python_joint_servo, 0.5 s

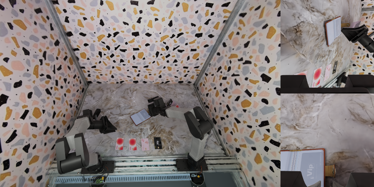R joints 29 110 62 0 -7 4, 383 -65 19, 53 43 -73, 50 -85 -14, 24. L joints 16 78 41 -48 56 -8, 201 209 114, 27 -79 -56, 20 -52 83, 22. Camera -133 61 883, 66 -4 -75, -3 -100 3
right.servo_j([0.509, 1.923, 1.090, 0.001, -0.120, 0.078])
right.gripper.move(0.024)
left.servo_j([0.271, 1.361, 0.719, -0.837, 0.981, -0.132])
left.gripper.move(0.022)

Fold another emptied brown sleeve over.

right.servo_j([0.569, 1.915, 1.041, 0.019, -0.041, 0.094])
